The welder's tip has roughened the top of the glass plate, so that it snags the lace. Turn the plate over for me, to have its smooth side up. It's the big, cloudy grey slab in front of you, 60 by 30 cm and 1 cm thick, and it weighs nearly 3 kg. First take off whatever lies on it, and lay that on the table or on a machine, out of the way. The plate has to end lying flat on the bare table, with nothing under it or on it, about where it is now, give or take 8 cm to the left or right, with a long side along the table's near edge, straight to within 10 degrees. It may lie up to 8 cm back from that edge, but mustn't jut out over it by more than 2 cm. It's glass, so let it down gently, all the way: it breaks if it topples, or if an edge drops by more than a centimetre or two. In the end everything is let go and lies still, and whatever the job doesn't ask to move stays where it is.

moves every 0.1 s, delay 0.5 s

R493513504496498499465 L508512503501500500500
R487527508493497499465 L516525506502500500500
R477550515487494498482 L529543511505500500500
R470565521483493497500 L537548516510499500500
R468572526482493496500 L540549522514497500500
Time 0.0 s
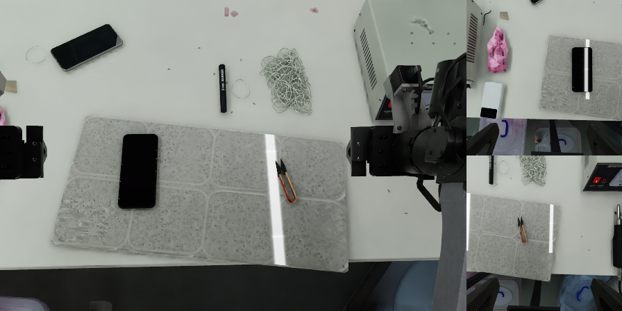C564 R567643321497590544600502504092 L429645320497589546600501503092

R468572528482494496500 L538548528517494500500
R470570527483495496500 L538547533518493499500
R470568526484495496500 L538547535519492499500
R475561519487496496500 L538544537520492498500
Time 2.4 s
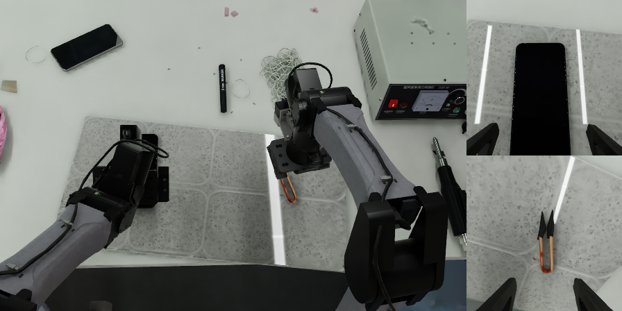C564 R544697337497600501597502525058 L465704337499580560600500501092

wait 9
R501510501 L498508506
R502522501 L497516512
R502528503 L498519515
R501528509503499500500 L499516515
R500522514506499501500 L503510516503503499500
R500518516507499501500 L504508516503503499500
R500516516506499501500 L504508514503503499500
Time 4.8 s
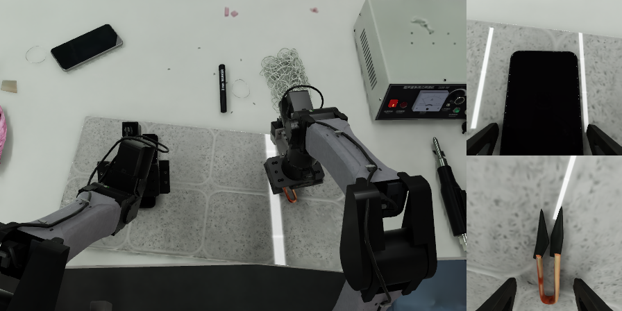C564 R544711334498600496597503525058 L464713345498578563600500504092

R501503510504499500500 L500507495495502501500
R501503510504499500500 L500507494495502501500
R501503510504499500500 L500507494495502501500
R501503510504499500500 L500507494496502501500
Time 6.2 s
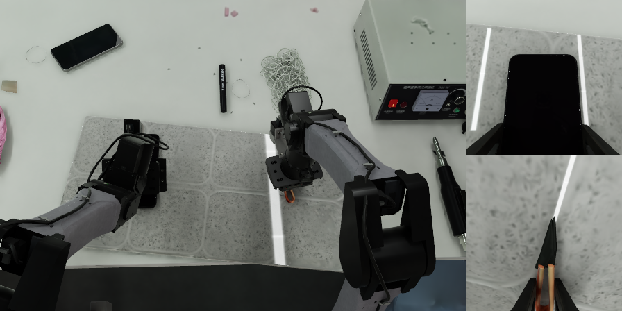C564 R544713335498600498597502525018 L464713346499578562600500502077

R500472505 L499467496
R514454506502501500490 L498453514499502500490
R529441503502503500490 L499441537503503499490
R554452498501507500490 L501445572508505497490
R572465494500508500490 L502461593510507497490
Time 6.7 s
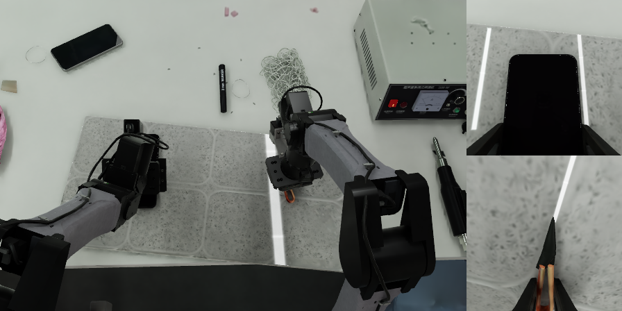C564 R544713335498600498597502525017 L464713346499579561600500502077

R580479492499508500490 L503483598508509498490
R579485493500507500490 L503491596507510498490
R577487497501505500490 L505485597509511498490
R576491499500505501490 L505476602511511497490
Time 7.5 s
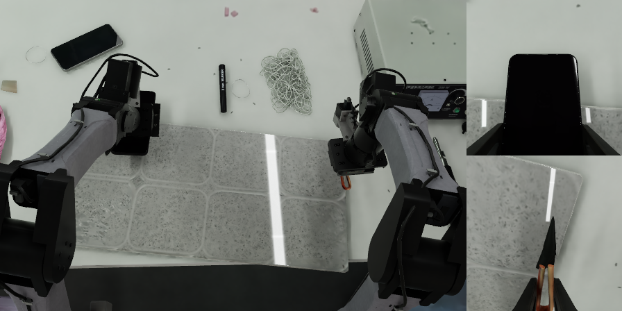C564 R576700338499600502600501510017 L461706374501586551600501495077

R514523499 L505509521507503498490
R506521503 L505499521510502498490
R503517503 L505492523512502498490
R501515503 L505497523512501498490
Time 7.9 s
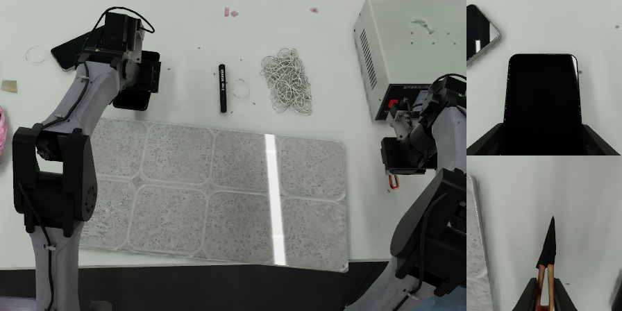C564 R602702338500600502600500500017 L460706401506584554599500488077

R501514503 L505501522512501498490
R501513502 L504505521511501498490
R501509502 L504504519510501498490
R501505502 L504502517509501498490
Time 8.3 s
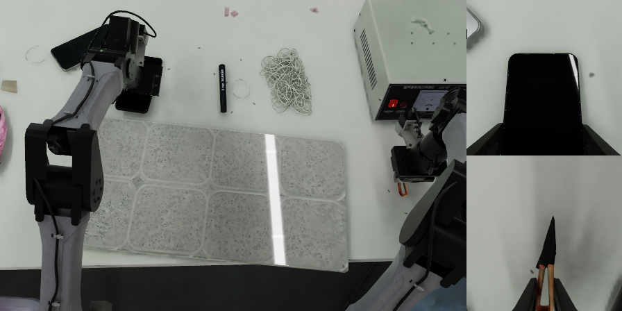C564 R607709337499600500600501502017 L460714403507586550599500485077

R501502501 L504502515508501498490
L504501515507500498490
L504501514507500498490
L504501514507500498490
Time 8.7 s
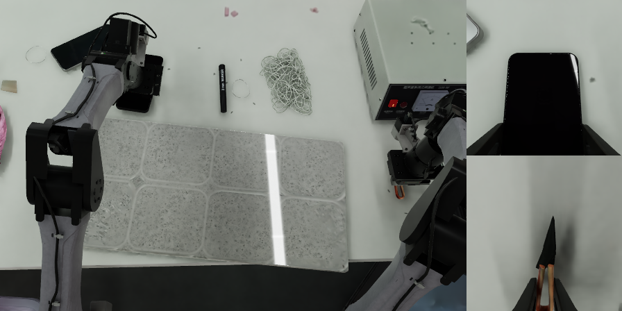C564 R607713338499600500600501502017 L461715404508584553599501485077

L503500513506500498490
L503499510505500498490
L502498508504500498490
L501498506503500499490
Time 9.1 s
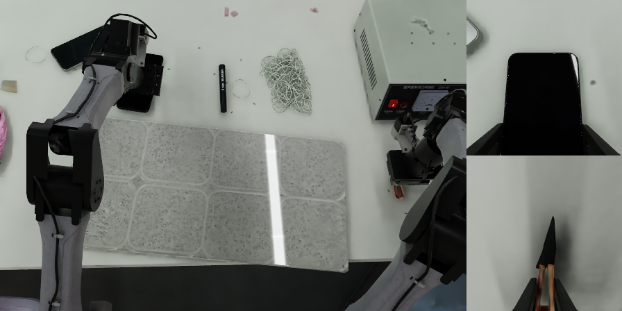C564 R607714338499600501600501503017 L461715405508584554599501485077

L501498505503500499490
L501498504
L500498503
L500498501
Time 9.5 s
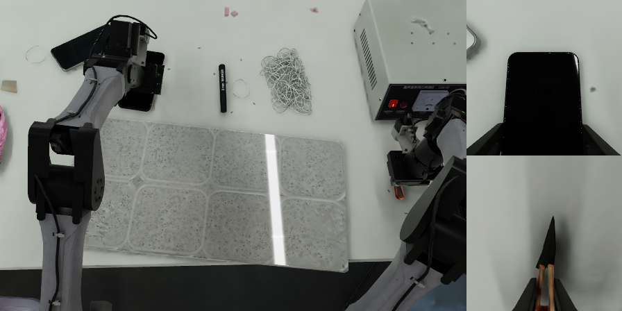C564 R608714338499600501600501502017 L461716407509582557599500484077

L500498501
hold
hold
hold
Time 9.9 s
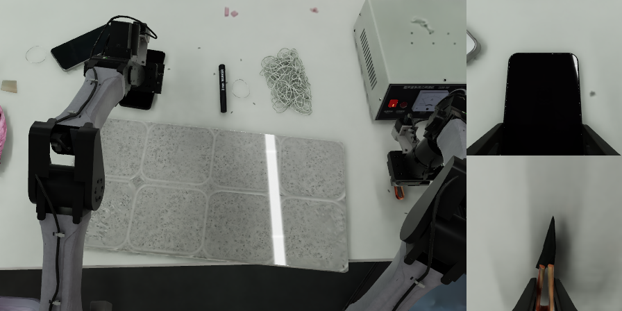C564 R608714338499600501600501502017 L462716408510581558599500484077

hold
hold
hold
hold
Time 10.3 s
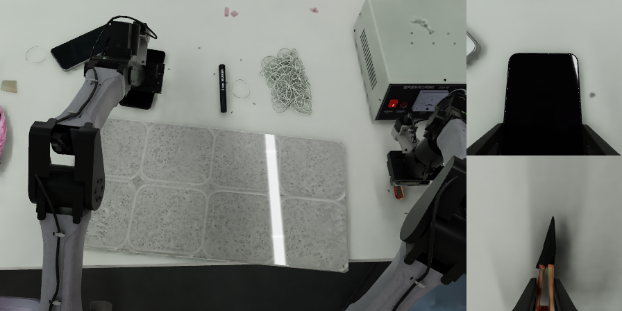C564 R607714338499600501600501502017 L462716408510580559599500484077

hold
hold
hold
R500500500500501500530 L500499500500500500515
R500500500500501500530 L500498500500500500515
R500500500500501500521 L499498500500500500512
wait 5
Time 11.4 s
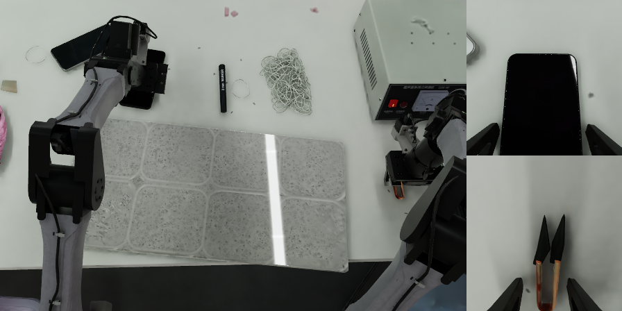C564 R607714338499600501600501502045 L462716409510580559599499484091

R500485500 L499486497
R500470500 L499473495
R496451498501499500500 L500456490499499501500
R493435497502498499500 L502439485498498501500
R468441483508488495519 L517443467490494502500
R445451470514479492519 L532450452483490503500
R426465461518470489510 L544467438475487504500
R425474471524465486500 L551486427469486504500
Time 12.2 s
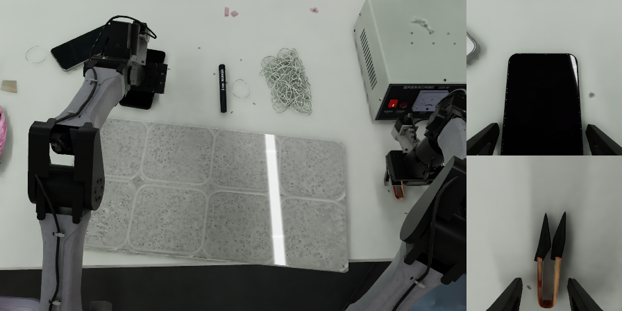C564 R607713338498600500600502502046 L462716408510581558599499484091

R431479481528463485500 L539509430469488505460
R434481484530463484500 L521538435467489506460
R434480485531462484500 L503554445470492508460
R434480483531462484500 L495548458476494507460
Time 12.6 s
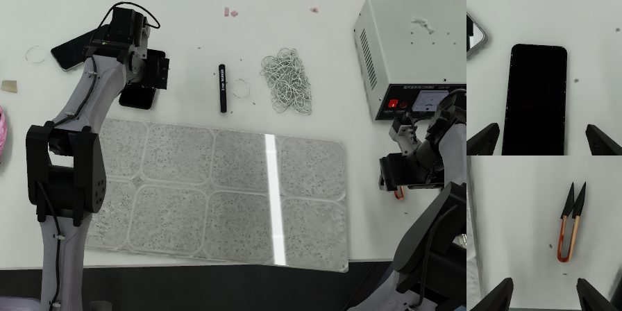C564 R597701328500600504599500511064 L466707402508587549599497490091

R435480480530464483500 L495529471485496506460
R436480478530466483500 L496518481490498504476
R437481476530469484500 L495519484492499504494
R440481475530474486500 L495522485492500504500
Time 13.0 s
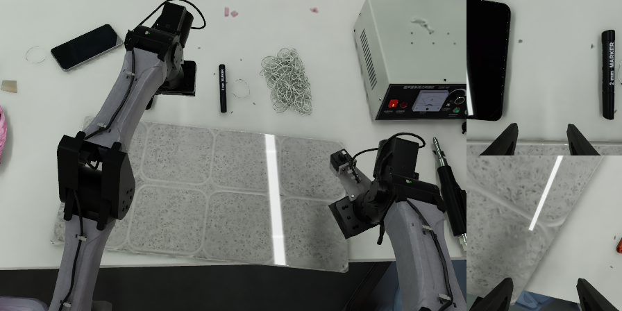C564 R570698314504597525588484546065 L483704387506595530600495497048

R443480476530479488500 L496523485492500504500
R445480478530483491500 L497521489494500503500
R445482480531485494500 L498517490495500503500
R439481481532485497500 L498515491495500503500
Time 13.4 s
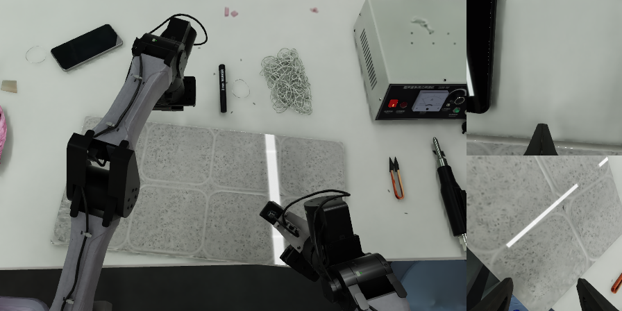C564 R543695303495586550552459575065 L482712382503598520600497502000

R445496486533488505500 L499511492496500503500
R450512489533490512500 L498510492496500503500
R467522496528495517500 L499509492496500503500
R477522500524497521500 L498509492496500503500
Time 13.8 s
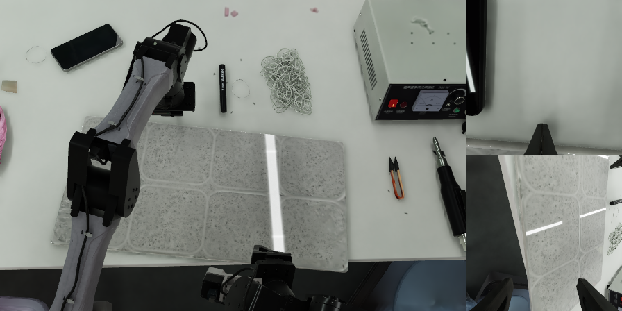C564 R520695288483576562509438578065 L482716380502599516600498502000

R477507502518500524500 L498509492496500503500
R475497501514500524500 L498509493496500503500
R474484500510501522500 L498509493496500502500
R480480501508501518500 L498509494497500502500
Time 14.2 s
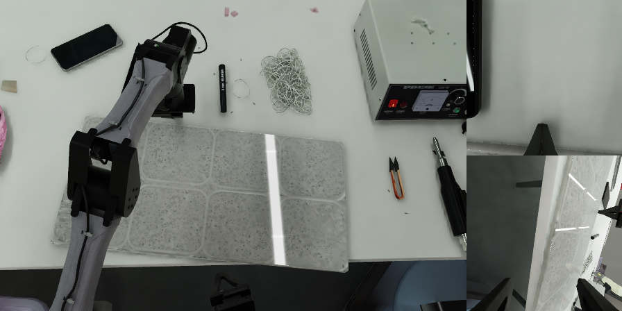C564 R507706279477562575482422559065 L482717380502599515600498502000

R486479501507501514500 L498508494497500502500
R491482502507501509500 L498508494497501502500
R494484502507501506500 L498508494497501502500
R495485502507501505500 L498508494497501502500
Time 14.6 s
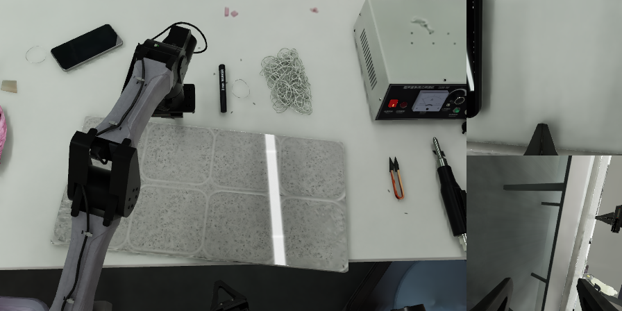C564 R506717279471550581485414548065 L482717380502599515600498502000

R496487502506501505500 L498508494497501502500
R497489502505501504500 L498508494497501502500
R498492501503501503500 L498508494497501502500
R499496501 L498508494497501502500
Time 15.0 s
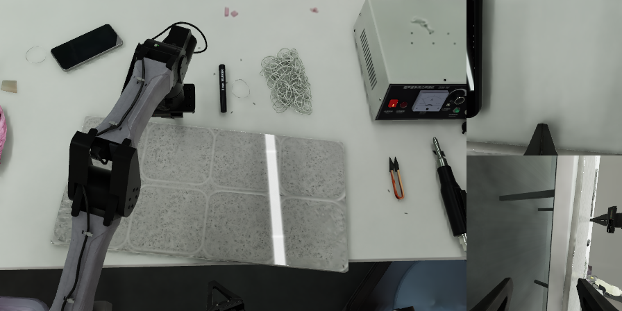C564 R503715279467547582493412547065 L482717380501599515600498503000

R499498500 L498508494497501502500
L498508494497501502500
L498508494497501502500
L498508494497501502500
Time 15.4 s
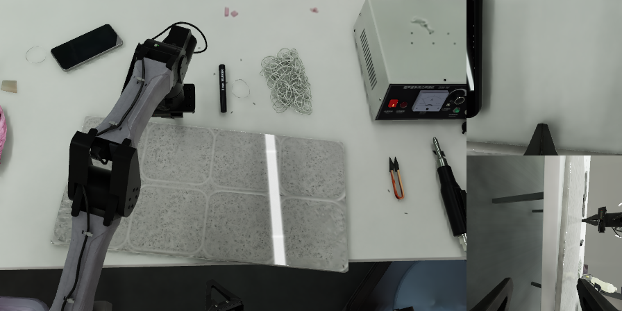C564 R502712279465541584496410543065 L482717380501599515600498503000

L498508494497501502500
L498508494497501502500
L498508494497501502500
L499507490494501502500
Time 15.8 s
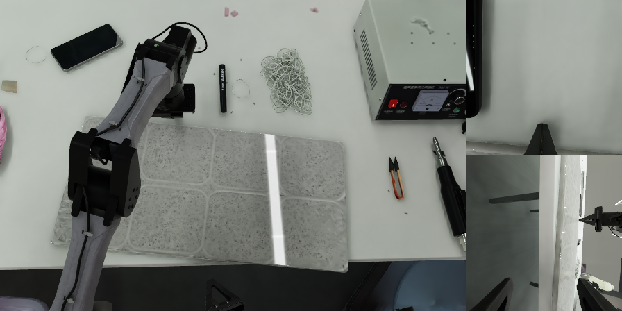C564 R502712279465540585497409542065 L482717380501599515600498503000

L499506486492501502500
L499505480489501502500
L500505474486501502500
L499506464482501502500
L499507455478501503500
L498508448476502503500
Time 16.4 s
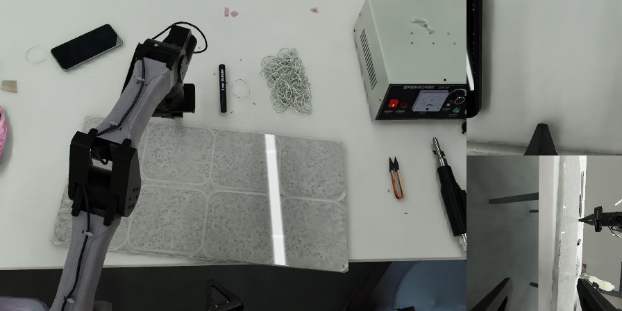C564 R501711279465540585498409542065 L482717380501599514600498503000

L499508447476502503500
L499507444477501502500
L499506437476501502500
L499504432476501502500
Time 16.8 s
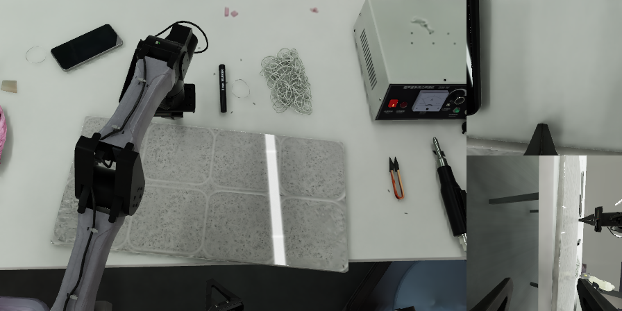C564 R501711279465540585498409542065 L481717378500600509600500503000

L500504430476501502500
L503503434479501501500
L504502437481501500500
L500500500500500500500
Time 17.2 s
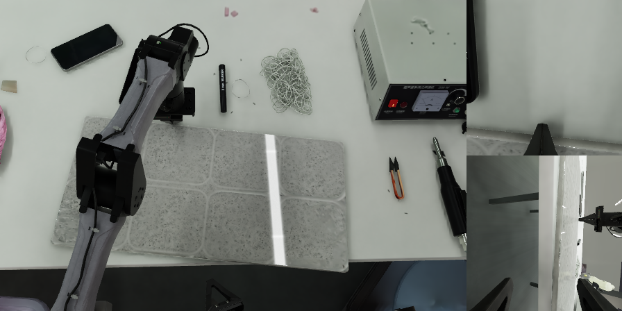C564 R501711279465540585498409542065 L481717375498600505600501503000

L500500500500500500500
L502501505
L500500498
L500500497
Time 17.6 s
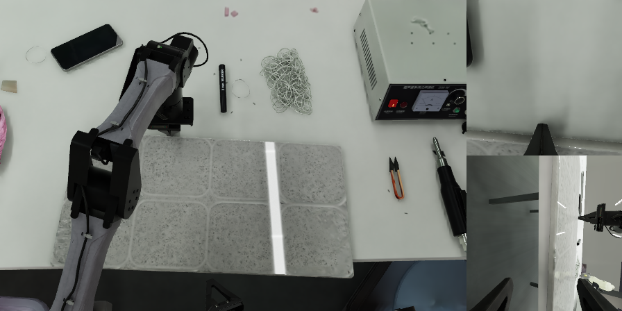C564 R501711279465540585498409542065 L480717368497600499600503503000

L500500497
L500500485496500499500
L501499473493501499500
L501499461490501499500
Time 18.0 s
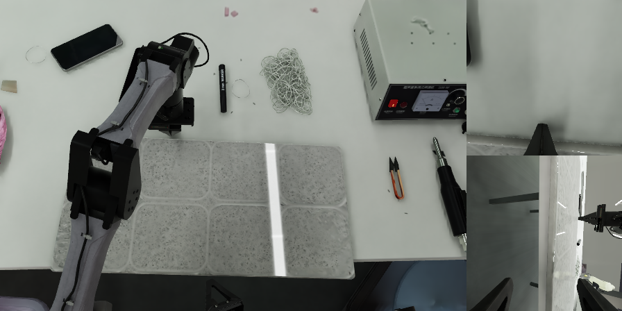C564 R501712279465540585497409542065 L480717368497600500600503503000

L502499454487501499500
L504499457487501499500
L504499450484501500500
L504499446482501500500
L505499443481501500500
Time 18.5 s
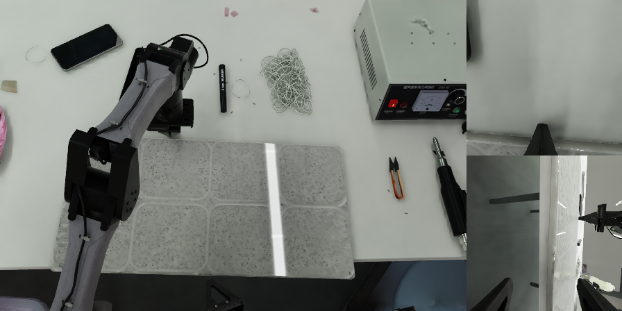C564 R501712279465540585497409542065 L480717366497600500600503503000

L505499442480502499500
L505499444480502499500
L505498448481502499500
L506498449482501499500
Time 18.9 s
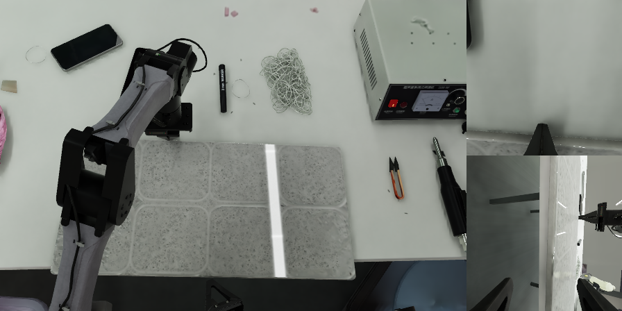C564 R501712279465540585498409542065 L479717364497600502600503503000

L505497447482501499500
L505497445482501499500
L505496446483501499500
L506496449483502499500
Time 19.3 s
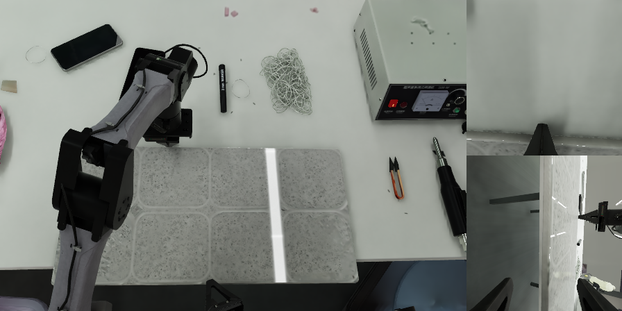C564 R501712279465540585498409542065 L479717360497600499600503503000

L506496454484502499500
L506496457484502498500
L505496458484502498500
L505496458484502498500
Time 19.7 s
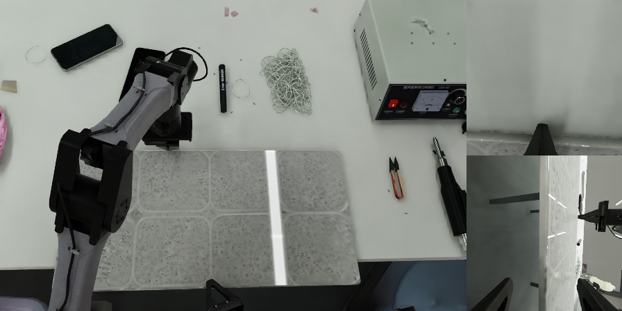C564 R501712279465540585498409542065 L479717358497600498600504503000

L505496458484502498500
L505496458484502498500
L505496458484502498500
R501502508 L504485468488501499500
R502504516500501499500 L503475478492501499500
R504506523 L486458481501503498500
R504509525501500497500 L470444485510505496500
R501508521501498497500 L448437477518509493500
R496504516501496499500 L433432471524512491500
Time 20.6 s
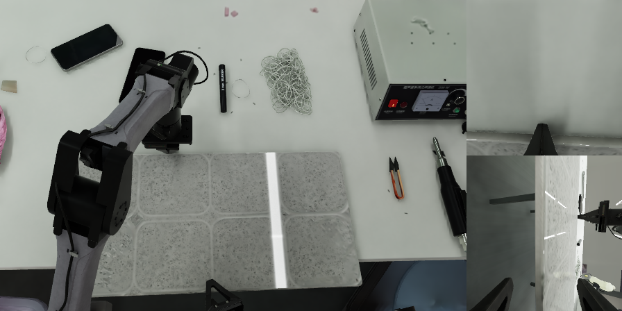C564 R501712279465540585498409542065 L479717356496600497600504503000

R493499508501495501500 L431435480534515488500
R495499503501496501500 L437439490540518487500
R497499500501496500500 L442443493542521487540
L444444494543523488540
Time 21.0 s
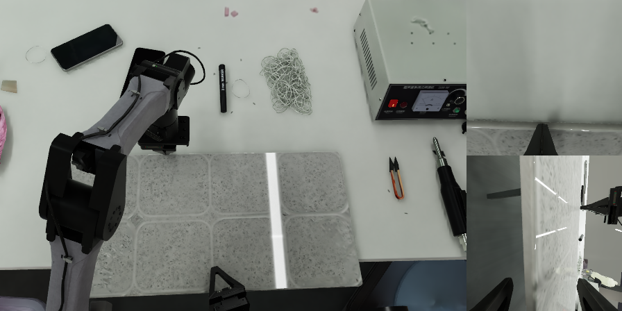C564 R504714287470541586498410543065 L476712352497600498600503501000

R503503500500498498460 L445444492543524490540
R504504501500498497460 L446442490544525491540
R504503501500499498460 L448441488544527493540
R502497503502501501472 L450441485544528494523
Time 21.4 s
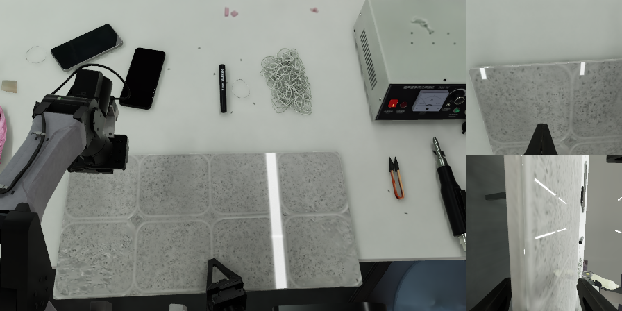C564 R502714289468541586499410543065 L450699338506598518600495497007

R502497503502502501473 L459441478545528495506
R502497502501502501473 L466439473545529495500
R501497502 L487444469543527495500
R501497502 L506449464540525496500
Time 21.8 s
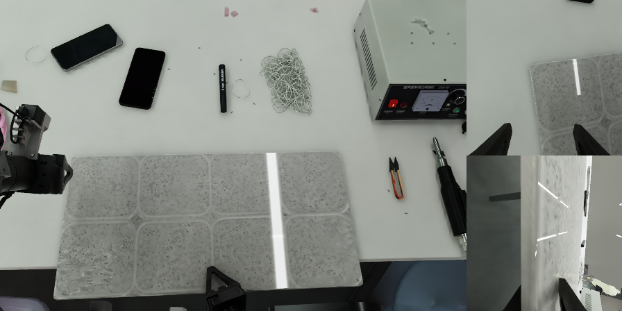C564 R502715289466542584496410544028 L425689331519587546598485487073

R501497502 L523455468533520497500
R501497502 L525458477528515498500
R501497502 L521463489522509500500
R501498502 L516469496517505500500
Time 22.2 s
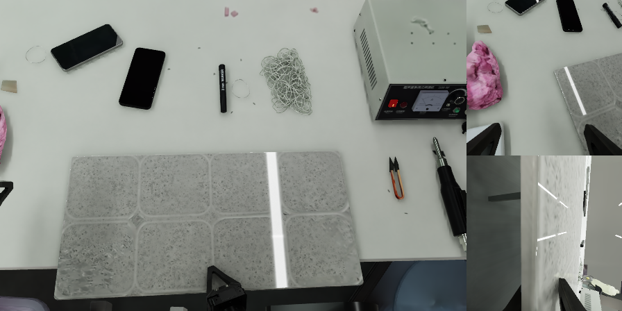C564 R502715289466542584496410543027 L404678323533566567594485469087

R501498502 L510473500513502501500
R501498502 L507476501511500500500
R501498502 L505477501509499500500
R501498502 L504478501509499500500
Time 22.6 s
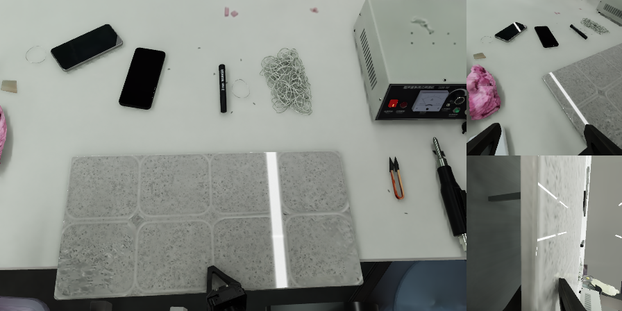C564 R502715289466542584496410543027 L404672312548548574586490451087

R501499502 L503480501507499500500
R501499502 L503484501506499501500
L503489501504499501500
L502493500
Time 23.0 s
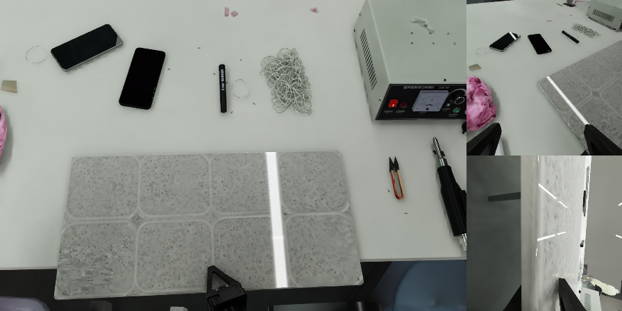C564 R502715289466542584496410543027 L407670312551544574584493446087

L501497499
hold
hold
hold
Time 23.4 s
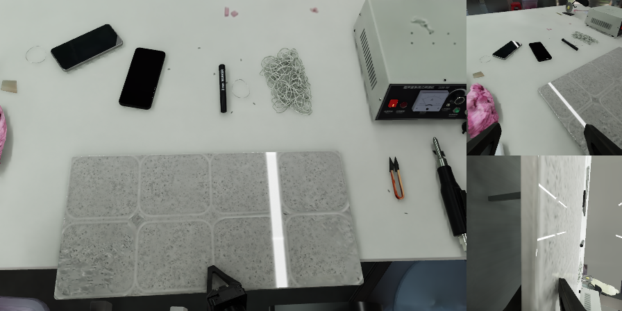C564 R502715289466542584496410543027 L407666312551539577584495447087

hold
hold
hold
hold
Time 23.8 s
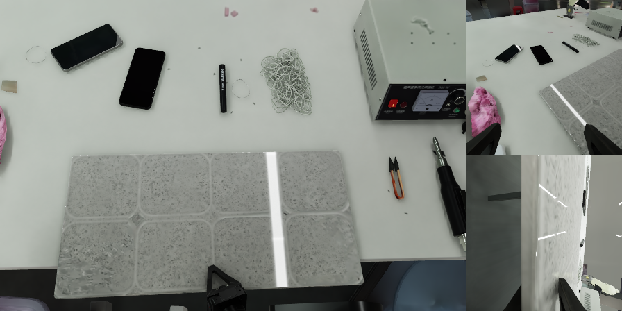C564 R502715289466542584496410543027 L408665312550538578585497447087

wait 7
R498485497499498500490
R496471494498496500490
R495454491496494500490
R491447488494492499476
R486445485491490499479
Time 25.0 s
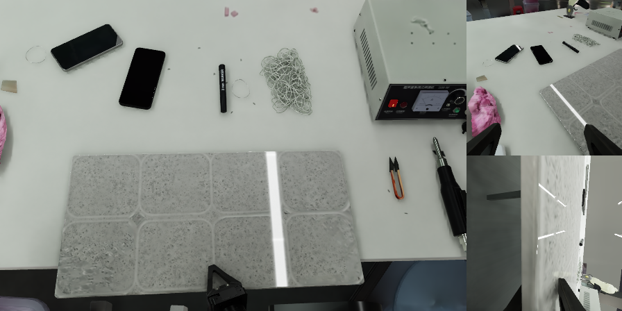C564 R502715289467541585496410543027 L408665312550538578585497447087

R482444481489487499482
R478444477485485500485
R476444472481482500488
R474444468475480500490
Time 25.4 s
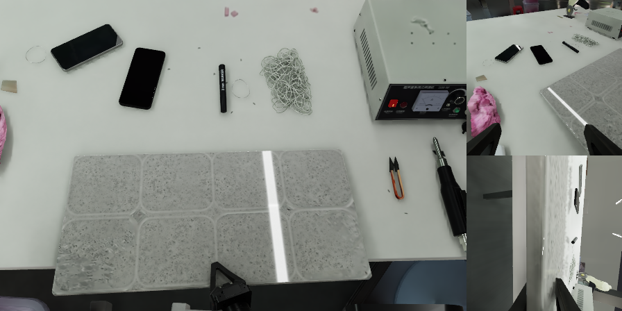C564 R504707290467541585496409542021 L408665312550538578585497447087

R472439464473478501490
R471438462471477502490
R472439460471476504490
R472441463471478505490
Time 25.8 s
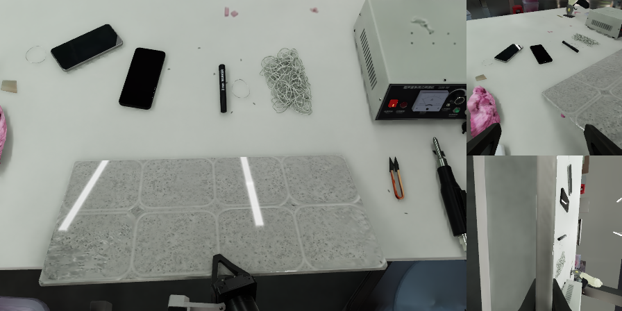C564 R504688290469544584496411545010 L408665312550538578585497447087

R473443464470478507490
R473444467469480509490
R473445468469480511490
R473447473468481513490
